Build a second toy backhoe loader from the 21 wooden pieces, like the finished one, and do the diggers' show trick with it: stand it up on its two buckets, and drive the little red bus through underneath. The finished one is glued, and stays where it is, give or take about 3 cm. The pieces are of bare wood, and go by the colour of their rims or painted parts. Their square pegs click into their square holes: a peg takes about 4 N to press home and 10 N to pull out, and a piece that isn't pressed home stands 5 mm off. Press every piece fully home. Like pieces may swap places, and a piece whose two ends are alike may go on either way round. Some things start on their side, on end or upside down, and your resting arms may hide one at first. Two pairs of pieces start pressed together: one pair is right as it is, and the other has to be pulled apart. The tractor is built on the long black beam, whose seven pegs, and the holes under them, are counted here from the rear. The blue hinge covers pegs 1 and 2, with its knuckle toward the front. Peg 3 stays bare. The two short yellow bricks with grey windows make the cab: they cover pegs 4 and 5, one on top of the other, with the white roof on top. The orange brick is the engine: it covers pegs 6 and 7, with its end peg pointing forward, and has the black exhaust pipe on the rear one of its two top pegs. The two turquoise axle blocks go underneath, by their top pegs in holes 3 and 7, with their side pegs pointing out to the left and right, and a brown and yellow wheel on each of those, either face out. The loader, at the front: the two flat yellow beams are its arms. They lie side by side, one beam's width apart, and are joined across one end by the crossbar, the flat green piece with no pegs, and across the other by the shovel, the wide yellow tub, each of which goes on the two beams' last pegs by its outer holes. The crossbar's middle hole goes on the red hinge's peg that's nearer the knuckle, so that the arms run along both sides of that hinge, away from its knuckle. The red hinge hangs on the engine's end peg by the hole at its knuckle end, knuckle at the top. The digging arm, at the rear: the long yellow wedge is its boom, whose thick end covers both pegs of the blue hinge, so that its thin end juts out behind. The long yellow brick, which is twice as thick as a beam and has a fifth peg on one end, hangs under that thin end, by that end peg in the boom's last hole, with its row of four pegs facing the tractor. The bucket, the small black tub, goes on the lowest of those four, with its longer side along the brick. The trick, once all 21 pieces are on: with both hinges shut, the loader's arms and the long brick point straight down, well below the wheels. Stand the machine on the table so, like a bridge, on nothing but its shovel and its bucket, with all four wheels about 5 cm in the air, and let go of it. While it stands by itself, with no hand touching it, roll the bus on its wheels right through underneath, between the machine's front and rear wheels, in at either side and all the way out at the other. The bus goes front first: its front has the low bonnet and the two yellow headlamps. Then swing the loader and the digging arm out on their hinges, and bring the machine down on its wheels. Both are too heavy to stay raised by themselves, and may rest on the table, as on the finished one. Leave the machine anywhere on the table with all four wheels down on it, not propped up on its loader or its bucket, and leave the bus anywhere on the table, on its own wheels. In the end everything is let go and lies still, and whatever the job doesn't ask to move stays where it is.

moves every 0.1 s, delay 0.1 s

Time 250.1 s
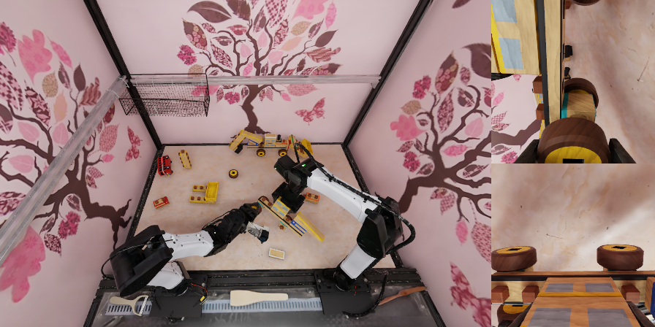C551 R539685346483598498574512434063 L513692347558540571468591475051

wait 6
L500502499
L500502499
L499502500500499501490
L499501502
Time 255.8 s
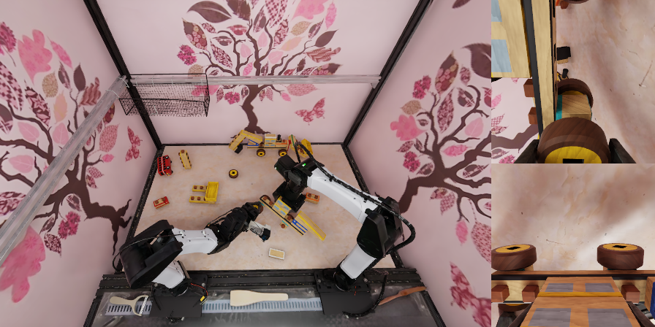C551 R540685347485599499575511435063 L515694349558540571467591475051

L499499496
L499499496
L499500497
L499500497
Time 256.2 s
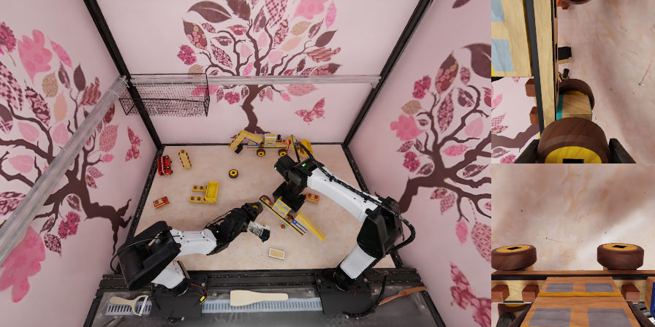C551 R540685347484599499575511435063 L515694349558540571467591475051

L499500498
L499500498
hold
R500500502
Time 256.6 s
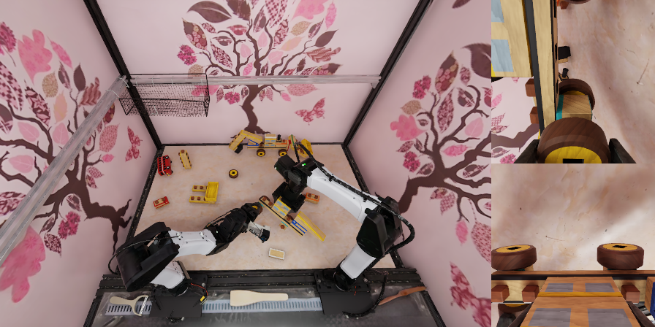C551 R539685346483599497575511435063 L514694348557541571467591475051

R500500502
R500500502
R500500502
R500500502
L497494495501500499490
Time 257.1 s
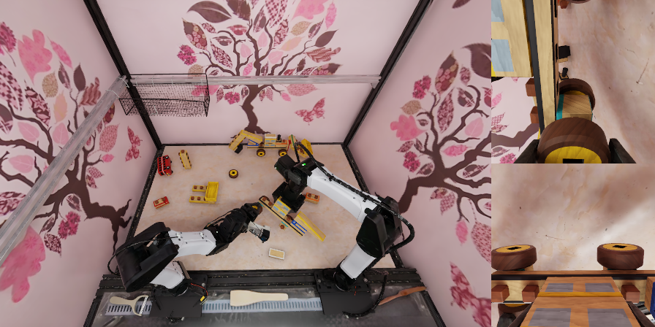C551 R539685346483599497575511434063 L514694348557541571467591474051

R499500501 L494487490502500498490
L495492491501500499490
R503501503503501498490 L498499495499500500490
R507503505504502495490 L501502499
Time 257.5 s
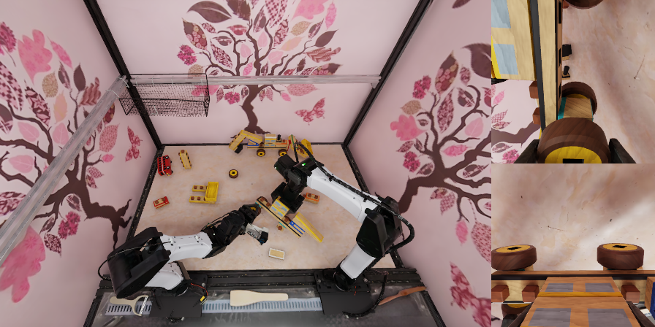C551 R537684345479598495575513435063 L512692346557540572467591475051

R508503505503502495490
R508503505503502495490 L497496502501501499490
R508503505503501495490 L494493503502502498490
R508503505503502495490 L492491503503502497490
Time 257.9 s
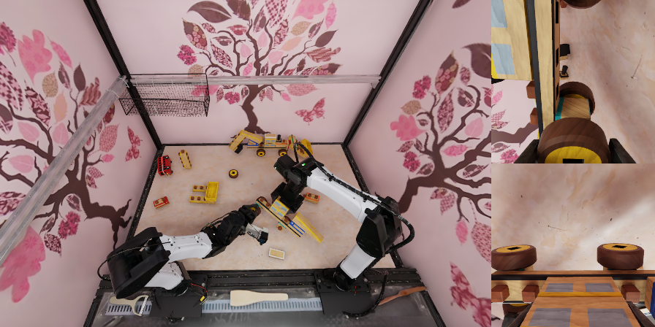C551 R537684345479598495575513435063 L512693346556541572467591474051

R508503505503502495490 L493488502504503497490
R509503505503502495490 L498487501504504497490
R508503504503502496490 L501490501504504498490
R506502503502501498490 L502495502502503499490
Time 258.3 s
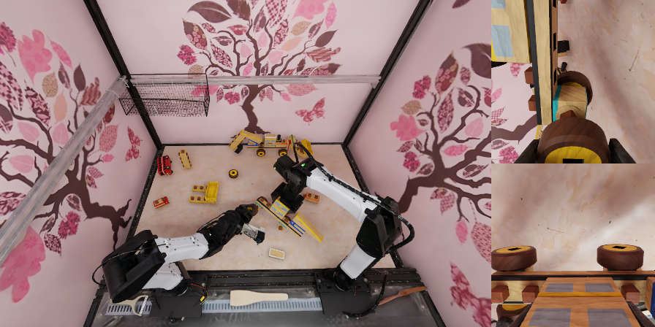C551 R538684346482598497575512435063 L509692346557540571468591474051

R504502501 L502498502502503500490
R503502500 L501498502
R502501499 L502498502
L502497503
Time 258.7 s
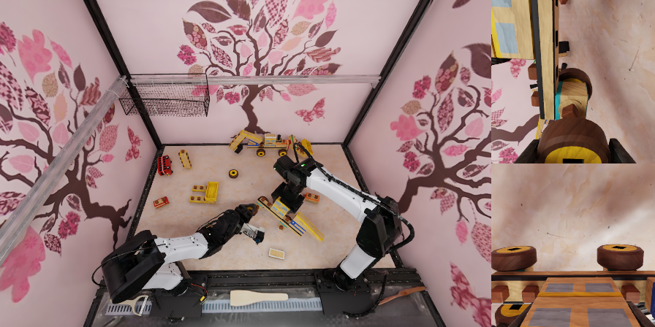C551 R538685346483598497575511435063 L509693346557541571468591474051

L502497503502501500490
L502496504
L502496504
L502496504
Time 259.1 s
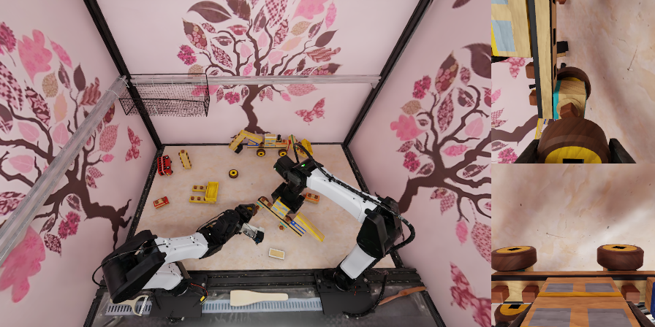C551 R538685346482598498575512435063 L509693346557541571467591473051

L502495504503501499490
L502495504503501499490
L502495504503501499490
L502494503503501499490
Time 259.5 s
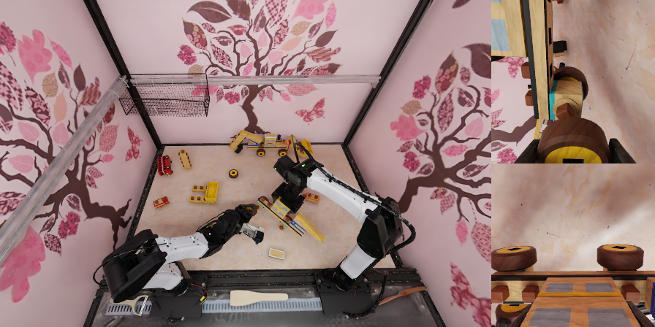C551 R538685346482598498575512435063 L508694347557542571467590473051

L503493502503501499490
L503494501
L502495501
L502497500
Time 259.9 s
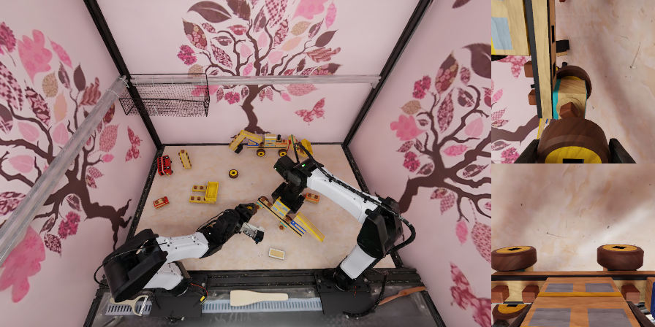C551 R538685346482598498575512435063 L509692347557540572467591476051

L501498500
hold
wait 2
L505495500496498493490
L509492499492495487490
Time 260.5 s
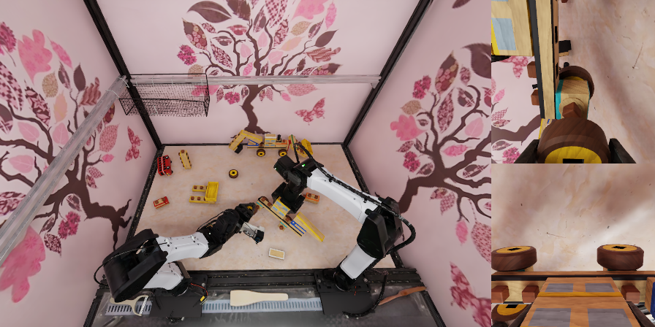C551 R538685346482598498575512435063 L509692347558540572468591476051

L511492498487492481490
L511492498484490478490
L510495498483488478490
L508497499482487478490
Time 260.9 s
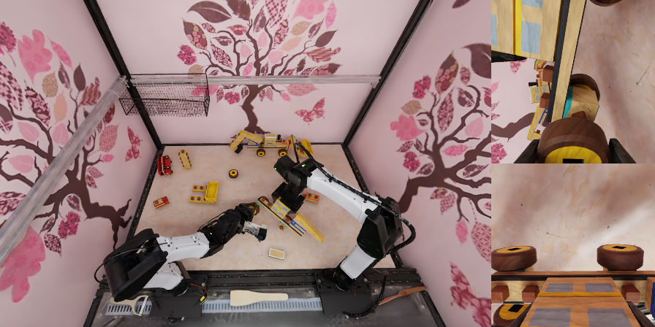C551 R538685346482598498575512435063 L512691346560538570485592463051

L507498499481487478490
L505498500481486478490
L502500502486489484490
L499503504490491491490
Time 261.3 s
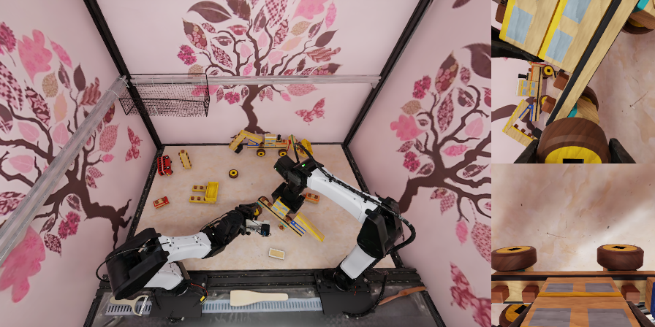C551 R538685346482598498575512435063 L514690345561538570504586449051

L497507505494493496490
L496507504496495499490
L497506504497496500490
L497502503498496500490
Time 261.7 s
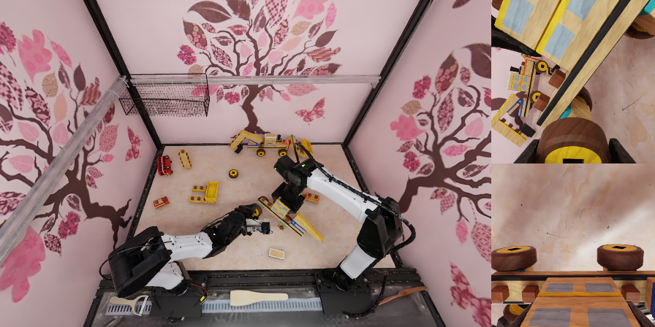C551 R538685346482598498575512435063 L514692345560540570510583444051

L497502503498497500490
L498501503499497500490
L497502503499497500490
L497502504499497500490
L497502504499497500490
L497501504499497500490
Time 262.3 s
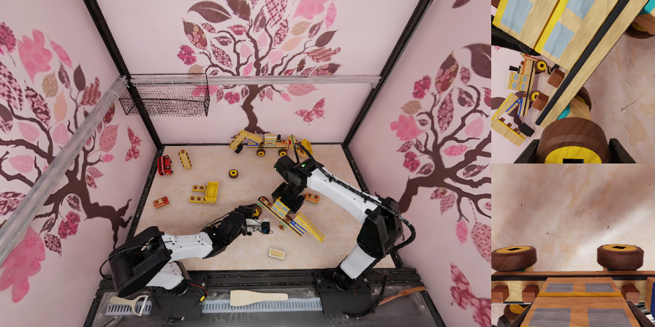C551 R538685346482598498575512435063 L514693345559540570510582444051

L498500504499497500490
L498500504499497500490
L498500504
L498501503
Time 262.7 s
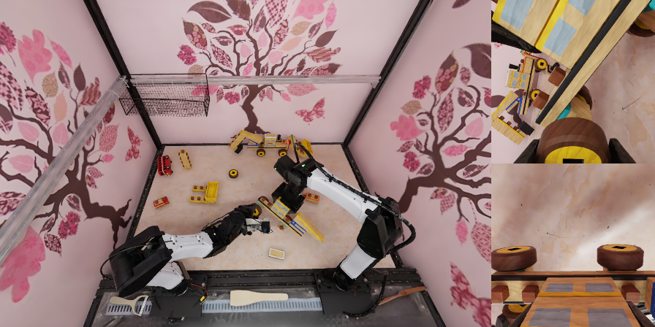C551 R538685346482598498575512435063 L513693346558540571511582444051

L499501501
hold
hold
hold
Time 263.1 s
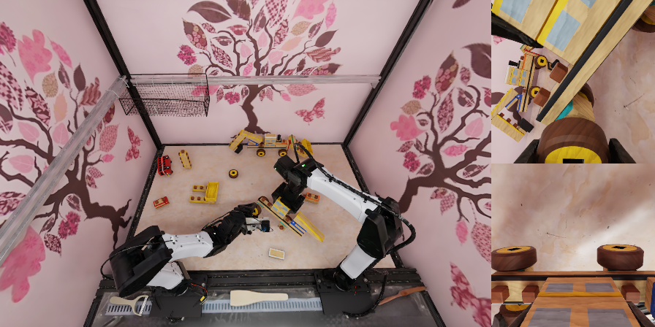C551 R538685346482598498575512435063 L513693347557541571512582443051

hold
hold
L501500498
hold
L501500500
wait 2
L500500501
L500500502501499500490
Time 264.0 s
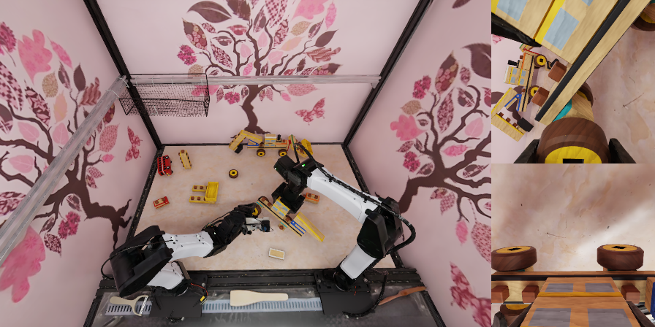C551 R538685346482598498575512435063 L513693347557542571511582443051

L500500502
L501499502
L501497502
L501496502
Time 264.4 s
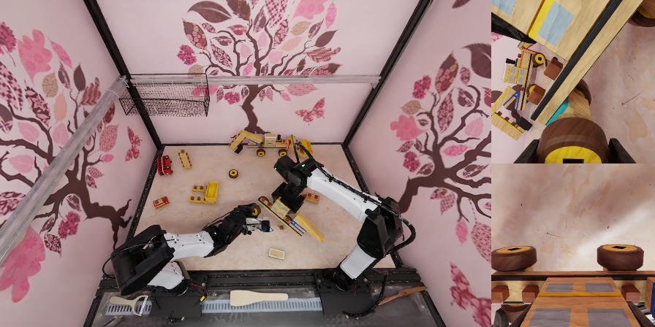C551 R538685346482598498575512435063 L512694347556543571511581443051

L502496502
L502496502
L502496502
L501497502
L501499502
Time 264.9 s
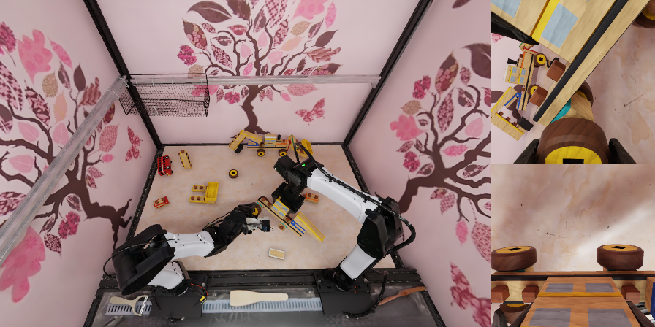C551 R538685346482598498575512435063 L513694347556541572512582444051

hold
hold
L501501500
L501500501
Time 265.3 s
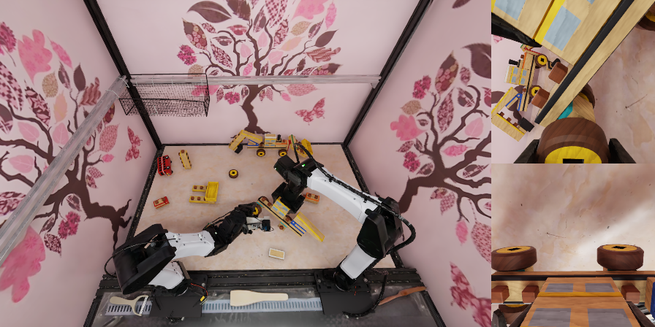C551 R538685346482598498575512435063 L513693347556541572512582444051

L501501501
hold
L501501501
hold
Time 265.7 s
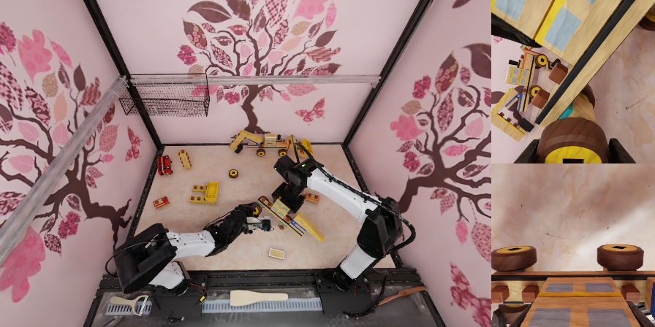C551 R539685346483598498575512435063 L513694348556541572512582444051

L501501502
R498500498 L506496506501501498490
R497499497499499501490 L510492510502501497490
R496499496 L506497507501501499490
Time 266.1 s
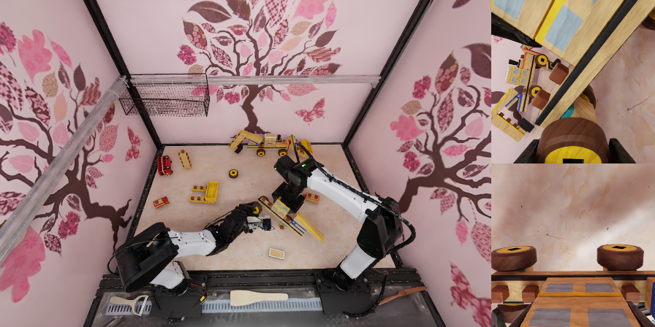C551 R539685346483599498575512435063 L514694349556541572512582444051

R495499495498498502490 L501502501500501500490
R492498493497497504490 L500502499
R490497491497497505490 L499502499
R488496489496496506490 L500502499
R486495486495495507490
R486495486495495507490 L500502499
R486496486495495507490 L500502499
R486495487495495507490 L499502499
R486496487495495507490
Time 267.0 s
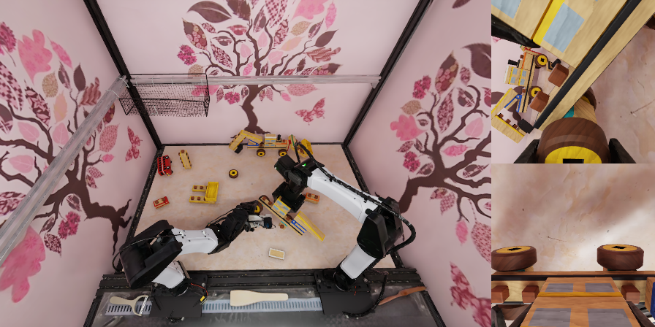C551 R539685347483599499574512434063 L515694350556541572512582444051

R486496486495495507490 L499501499
R486495486495495507490 L499501499
R487495487495495507490 L499502499
R487496487495495506490 L499502499
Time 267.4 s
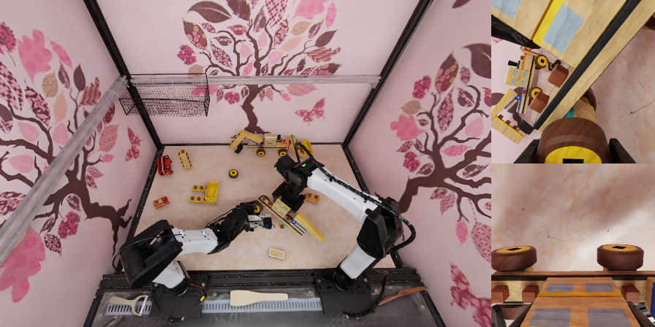C551 R539685347483598499575512435063 L515694350557541572512582444051

R488496488496496506490
R490496490496497505490
R494497494498498504490 L500500499
R496498497499500502490 L501500498
R498498499 L501500498
R500499501500501501490 L501500497499501500490
R501499502501502500490 L501500498
R502499503 L500499495
R502500503 L498498493
R503500503501502499490 L498497492
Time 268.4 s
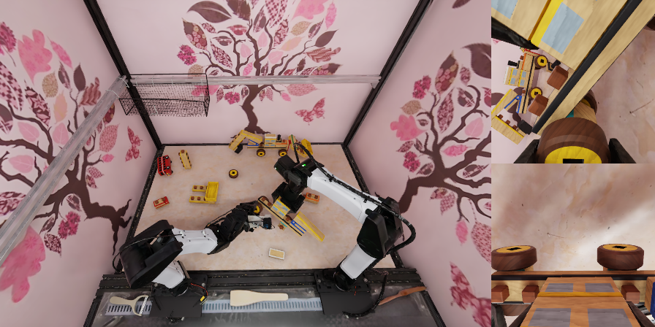C551 R538685346482598498575512435063 L514694350557540572512582444051

R503501503 L497498494
R504501504501502498490 L498498495
R505501505501502498490 L499499496
R505501505501503498490 L499499496
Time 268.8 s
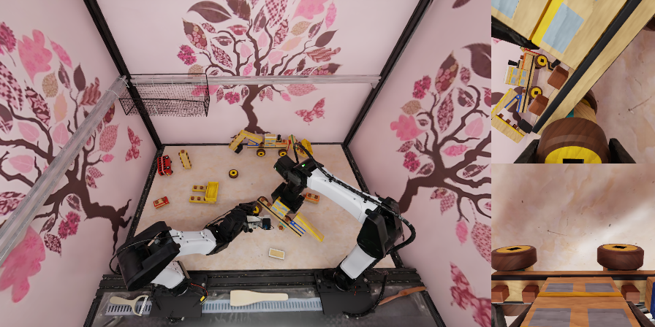C551 R538685345481598497575513435063 L514694349557541572512582444051

R505501505502503498490 L499499497
R505501505501502498490 L499499497
R505501505502502498490 L500499497
R505501505502502498490 L500499498
R505501505502502497490
R505501506502502497490
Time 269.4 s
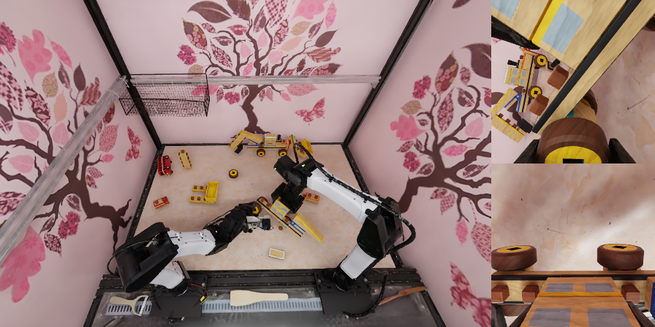C551 R537685345480598496575513435063 L513694348557541571512582444051

R505501506502502497490
R505501506502502498490
R505501506502502498490
R505501506502502498490
R504501505502502498490 L504496505501500499490
R503501505502502498490 L508492510502499498490
R503501505502502498490 L508492510502499498529
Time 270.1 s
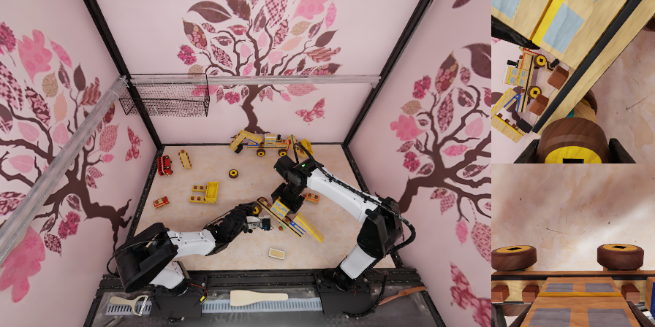C551 R538685345480598496575512435063 L514694348557541571512581443051

R503501504 L508492510502499498529
R502500503 L506492509502499498521
L504497507
L502499505
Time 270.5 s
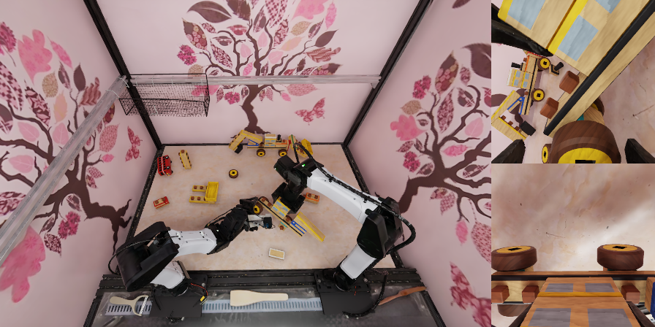C551 R538685346483598498575512435063 L515692350558539572513582444078

L501500503
L492497491
L483495479500501501500
L474491469
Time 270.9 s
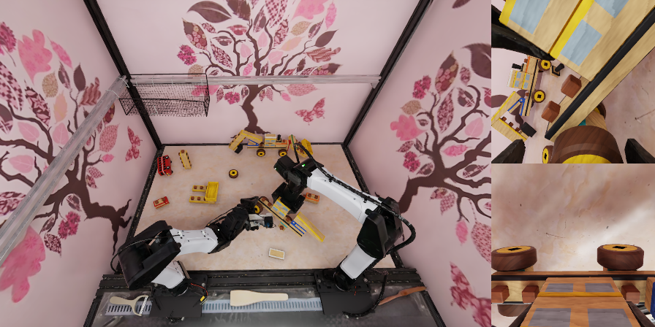C551 R538685346482598497575512434063 L515690349558538572514582445078

L468492462498500502500
L474500472497499504500
L468504478493497506500
L460507482490494508500
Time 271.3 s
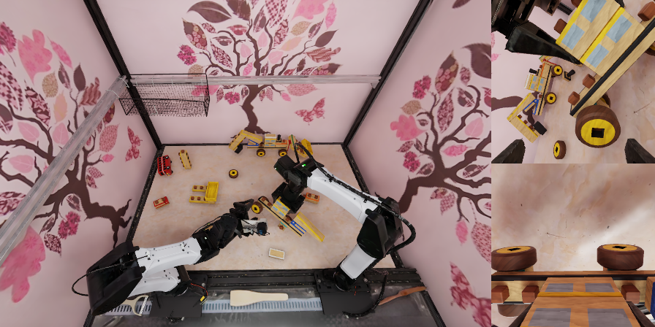C551 R538685346482598498574512434063 L510681341562532572518583447078

L464514499486492509500
L473524518483491509500
L483533533480491511500
L489533535478492509500
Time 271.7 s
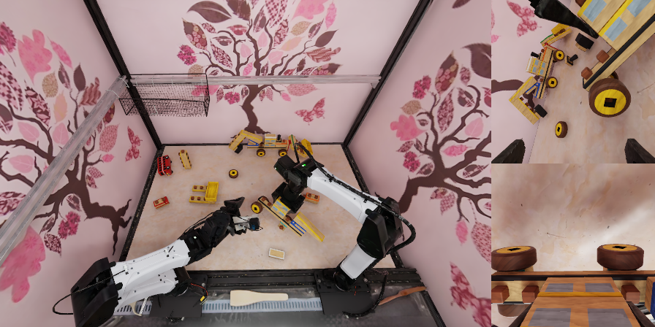C551 R538685346482598498574512434063 L501682346551544574520578440078

L491525532479494505500
L494514526483495501500
L492516526482494501500
L491520526480493501500
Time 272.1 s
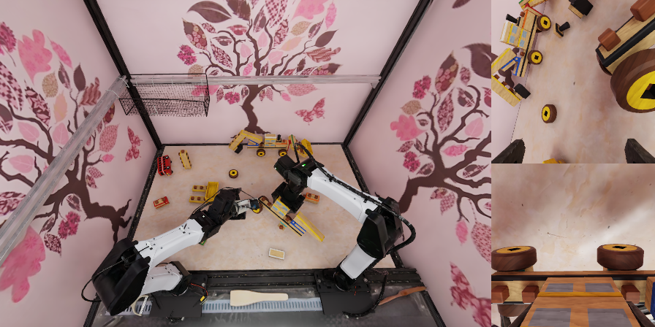C551 R538685346482598498574512434063 L499686359543557570524568431078

L491519522482493501500
L490519523481492501500
L489520523479491501500
L490518519481492501500
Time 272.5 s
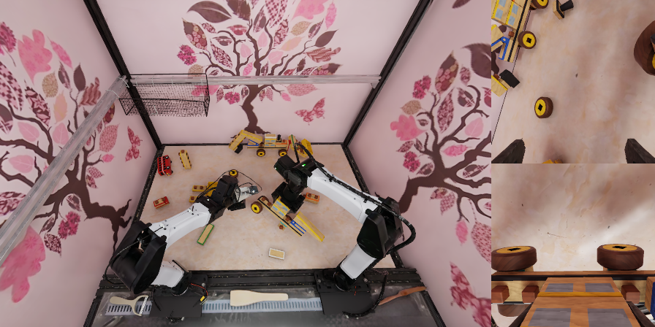C551 R538685346482598498574512434063 L497689371536567565531557424078

L487519520480491500500
L487522519478490500500
L489520515481492500500
L487520516480490500500
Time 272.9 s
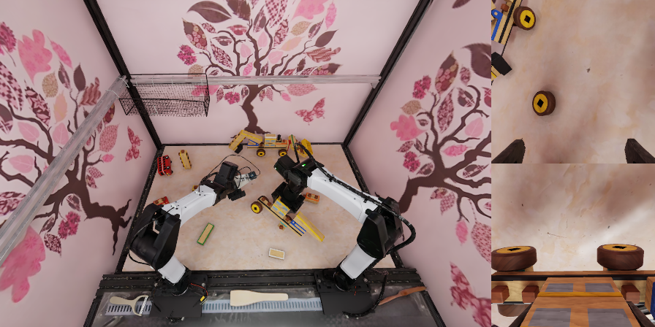C551 R538685346482598498574512434063 L494691383530575559541546421078

L486521515478489500500
L489518512481491500500
L486520514479489500500
L485522512476488499500
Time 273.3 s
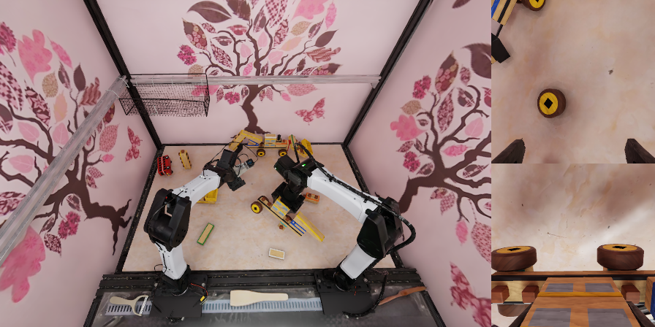C551 R538685346482598498574512434063 L492694392525581552550535421078

L489519508480490500500
L485522508478488499500
L484524506475487499500
L485524515473485498500
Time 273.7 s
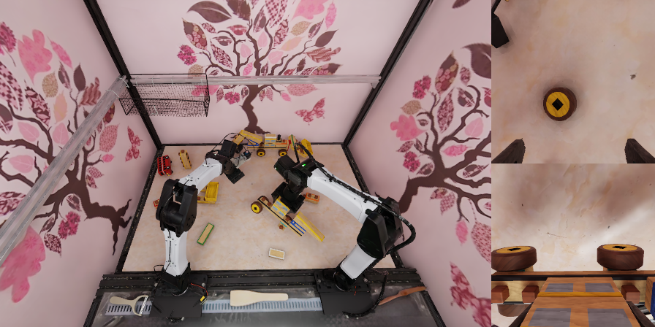C551 R538685346482598498574512434063 L490696403522587544561523424078

L481525514472483499500
L483523498474487500500
L488526487477491500500
L492528480479494500500
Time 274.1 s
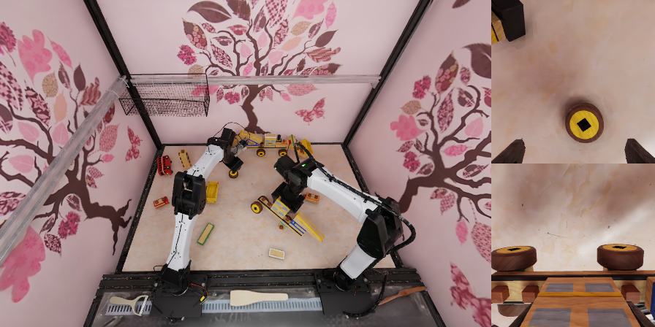C551 R538685346482598498574512434063 L486700414518592535572512432078

L495528484481495500500
L495527486484496500500
L495524484486497501500
L495521481488499501500
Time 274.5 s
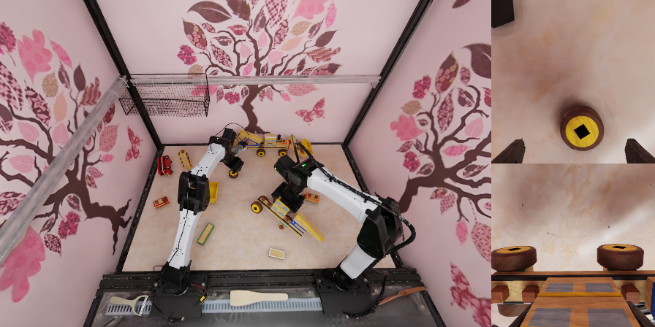C551 R538685346482598498574512434063 L486706415518594528575505434078

L497518483490500501500
L498518484491500501500
L499520485491500501500
L500522485491501501500
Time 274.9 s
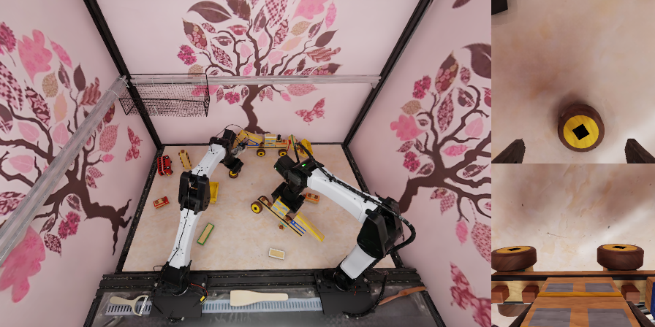C551 R538685346482598498574512434063 L486707415517595527576505435078

L500520485491501501500
L499517485491501501500
L498514485492501501500
L498511485492501501500
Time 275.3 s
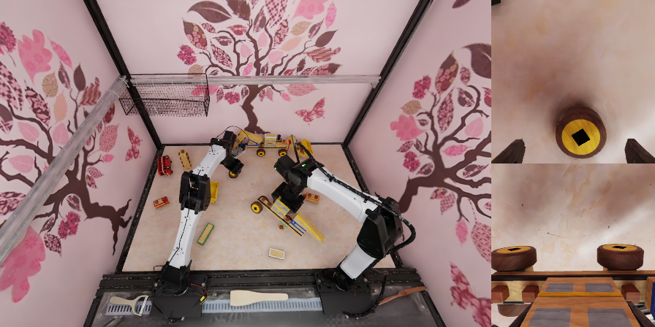C551 R538685346482598498574512434063 L486710415517595525576504435078

L498510485493501500500
L499510485493501500500
L498510486493501501500
L498509487494501501500
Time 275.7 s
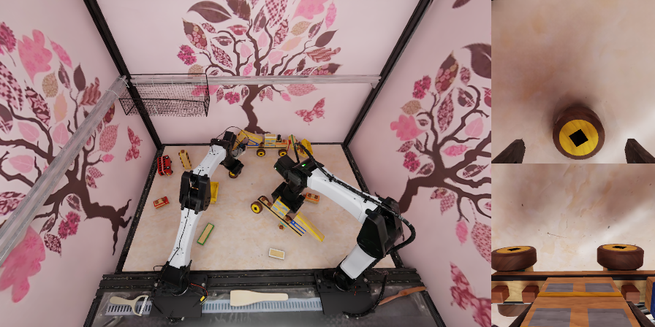C551 R538685346482598498574512434063 L487710414517596523576502435078

L498507490495500501500
L498506493497500501500
L499503497
hold
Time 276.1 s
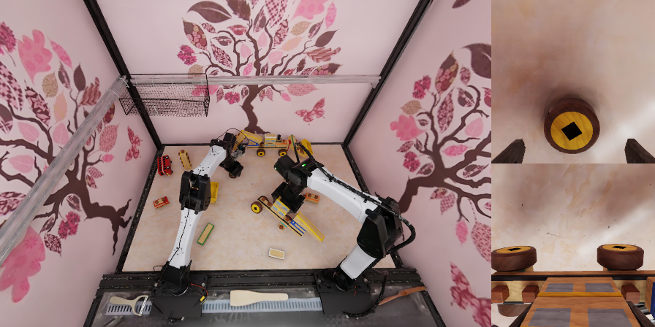C551 R538685346482598498574512434063 L486712411516597519576500435078

L500498501
L500498502
L500498502
L500498502
L500498502
L500498502
L500498502
L500498502
L500498502
L499503503501499500500
L499508505501497500500
L501511505
L502514503
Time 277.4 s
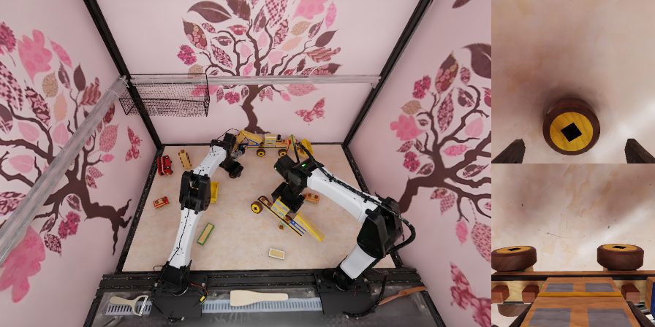C551 R538685346482598498574512434063 L486712412517596520576500435078

L502518501499499501500
L501518500
L500518500
L501517500
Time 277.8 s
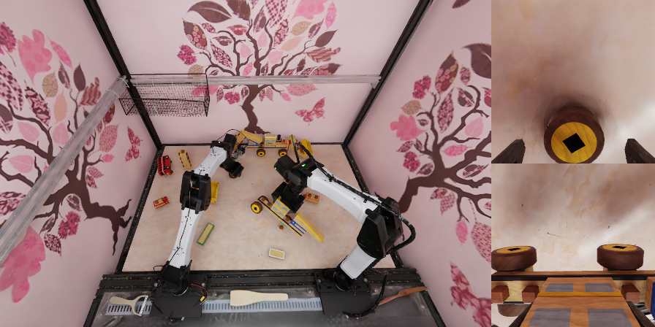C551 R538685346482598498574512434063 L486715413517596521577500436078

L501513500
L501511500
L500510499
L500510499
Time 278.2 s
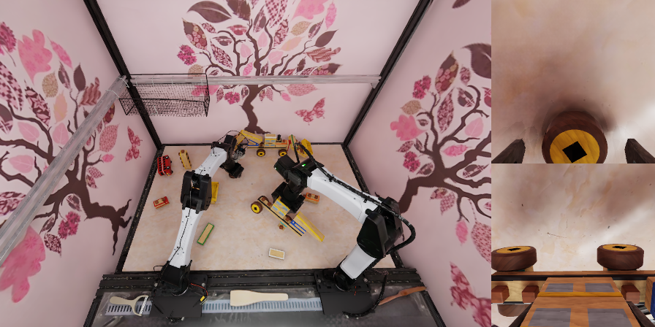C551 R538685346482598498574512434063 L486716413517596520577500436078

L500510499
L500511498
L500511498
L500511498
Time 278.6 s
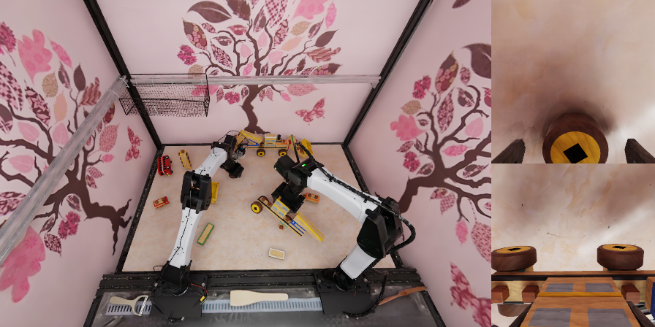C551 R538685346482598498574512434063 L487716413517596521577500436078

L500511498
L500511498
L500509497498500501460
L500505498499500501460
